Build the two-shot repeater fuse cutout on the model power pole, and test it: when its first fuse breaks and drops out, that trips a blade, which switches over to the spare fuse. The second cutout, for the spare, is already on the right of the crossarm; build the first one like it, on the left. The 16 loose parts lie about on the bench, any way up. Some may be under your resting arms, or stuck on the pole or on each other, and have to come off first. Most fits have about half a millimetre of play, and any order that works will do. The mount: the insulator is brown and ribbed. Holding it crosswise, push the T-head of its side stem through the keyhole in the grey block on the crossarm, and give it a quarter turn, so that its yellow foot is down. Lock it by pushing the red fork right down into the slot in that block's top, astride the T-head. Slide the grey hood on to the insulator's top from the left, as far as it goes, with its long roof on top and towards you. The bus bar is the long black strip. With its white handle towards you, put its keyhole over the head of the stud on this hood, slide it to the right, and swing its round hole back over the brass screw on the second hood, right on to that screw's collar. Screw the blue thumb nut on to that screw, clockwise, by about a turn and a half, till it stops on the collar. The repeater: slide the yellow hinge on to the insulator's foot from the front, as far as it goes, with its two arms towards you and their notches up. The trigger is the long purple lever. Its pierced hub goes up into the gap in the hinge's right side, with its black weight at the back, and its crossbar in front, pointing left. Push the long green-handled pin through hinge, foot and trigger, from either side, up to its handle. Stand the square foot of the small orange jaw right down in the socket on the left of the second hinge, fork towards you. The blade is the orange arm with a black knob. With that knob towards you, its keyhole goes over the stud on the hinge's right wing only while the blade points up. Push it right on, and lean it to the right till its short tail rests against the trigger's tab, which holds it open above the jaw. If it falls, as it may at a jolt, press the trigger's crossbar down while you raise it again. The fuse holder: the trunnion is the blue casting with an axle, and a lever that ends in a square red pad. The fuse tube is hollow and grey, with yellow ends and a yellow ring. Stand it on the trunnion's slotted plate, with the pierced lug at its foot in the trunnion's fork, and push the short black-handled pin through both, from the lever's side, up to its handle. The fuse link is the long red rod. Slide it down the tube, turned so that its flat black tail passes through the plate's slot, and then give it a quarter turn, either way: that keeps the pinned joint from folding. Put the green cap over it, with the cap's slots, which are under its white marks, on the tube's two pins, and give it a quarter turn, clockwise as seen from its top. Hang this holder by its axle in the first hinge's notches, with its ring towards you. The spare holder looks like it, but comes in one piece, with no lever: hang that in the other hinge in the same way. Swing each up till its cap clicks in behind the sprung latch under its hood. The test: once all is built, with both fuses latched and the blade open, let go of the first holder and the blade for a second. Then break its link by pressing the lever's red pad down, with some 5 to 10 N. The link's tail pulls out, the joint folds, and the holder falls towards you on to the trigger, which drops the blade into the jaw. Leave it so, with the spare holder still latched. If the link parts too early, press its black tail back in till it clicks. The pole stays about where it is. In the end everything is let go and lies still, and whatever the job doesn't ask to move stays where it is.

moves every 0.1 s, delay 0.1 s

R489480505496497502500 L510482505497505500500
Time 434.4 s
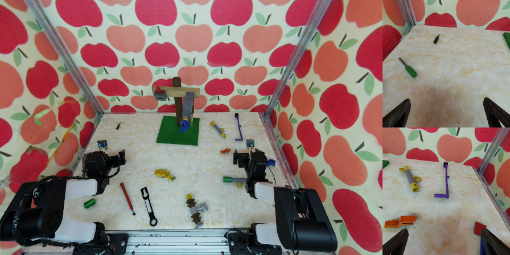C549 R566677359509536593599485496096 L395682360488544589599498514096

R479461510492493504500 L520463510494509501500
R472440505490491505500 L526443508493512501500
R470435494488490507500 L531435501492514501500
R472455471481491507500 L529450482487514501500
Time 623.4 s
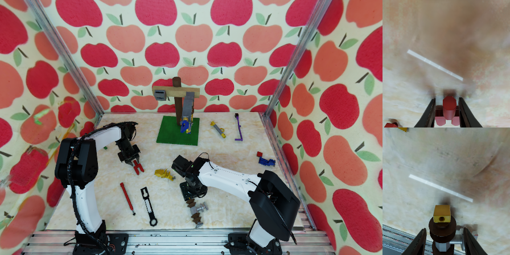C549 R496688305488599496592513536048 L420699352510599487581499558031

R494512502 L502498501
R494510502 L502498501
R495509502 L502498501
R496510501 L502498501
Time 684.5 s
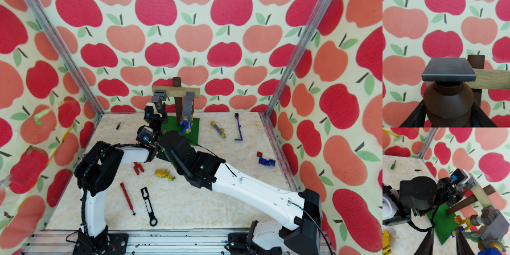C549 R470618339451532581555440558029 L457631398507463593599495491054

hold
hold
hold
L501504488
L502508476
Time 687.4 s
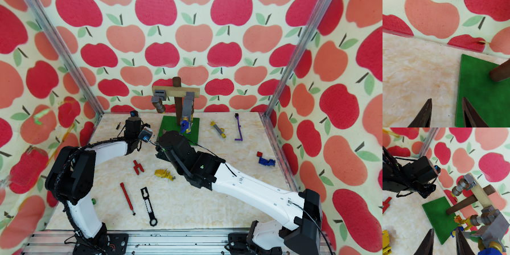C549 R470618339451532581555440558029 L431674395503557582597478512040

L487540481468497495500
L486538477468496495500
L486534472468495495500
L486530469468494495500
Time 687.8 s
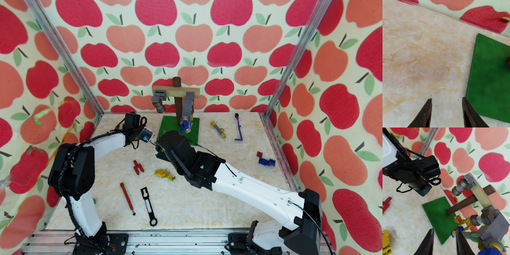C549 R470618339451532581555440558029 L427682391503577564595478522040

L487525465468494494500
L487522463468493494500
L487518459468492494500
L488515457468492494500
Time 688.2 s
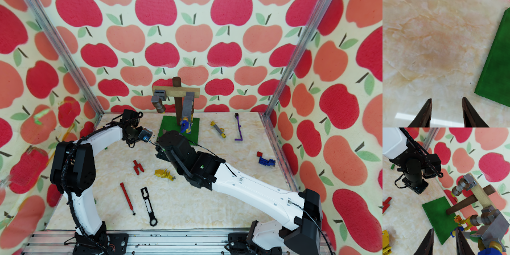C549 R470618339451532581555440558029 L423685383504591542592481534040

L489511454467491494500
L490507452467491493500
L490502450467490494500
L491499448467490494500
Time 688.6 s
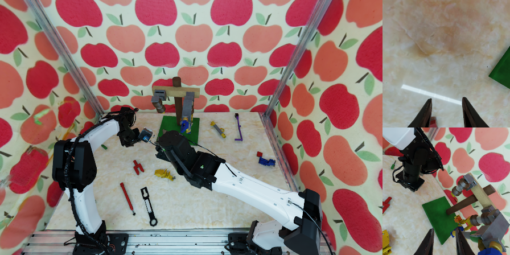C549 R470618339451532581555440558029 L420684372506598518588486546040

L494501459474492495500
L496499462476493496500
L497499464477493496500
L497497467479493496500
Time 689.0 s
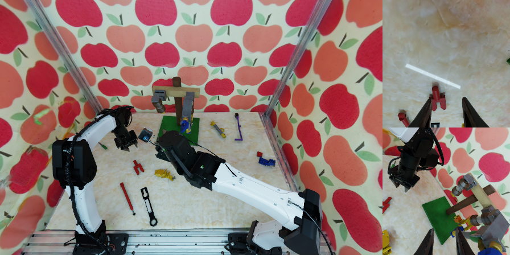C549 R470618339451532581555440558029 L418681363509600499584493554040

L497499473483494497500
L499506479487496498500
L501511485490498498500
L502515489492499498500
